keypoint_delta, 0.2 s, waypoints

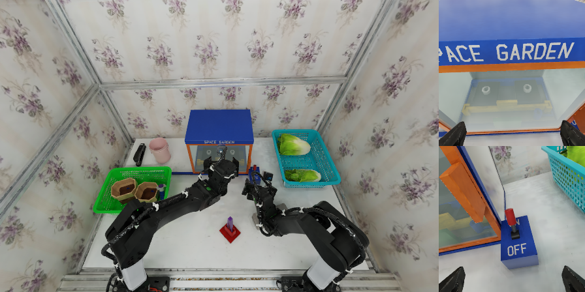R 152 772 442, 2 35 94, 97 24 -11, 95. L -8 651 490, 5 32 95, 100 1 -6, 95. Camera 860, -2 75 66, 100 3 0

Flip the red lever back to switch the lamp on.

R500501500495502501504503499 L500500500504500500495500500
